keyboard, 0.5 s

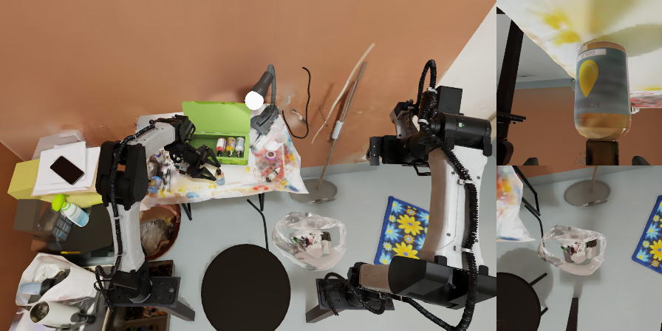R 351 543 405, 2 88 47, 100 1 -5, 94. L -130 773 514, 69 70 -16, 19 4 98, 56. Camera 855, -1 82 57, 100 2 0

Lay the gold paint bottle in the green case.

L> x17
